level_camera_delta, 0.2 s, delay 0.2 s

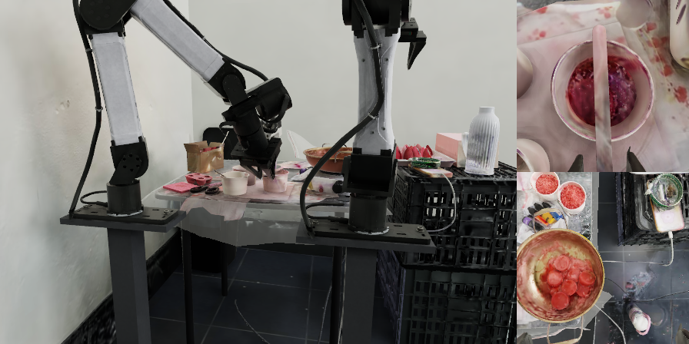R 286 -57 883, 10 89 45, 98 -2 -19, 92. L 17 194 871, 28 81 51, 88 -1 -47, 26. Camera 248, 0 21 98, 100 0 0

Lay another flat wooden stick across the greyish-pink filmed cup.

R500500500500500500500 L495449495495509501499
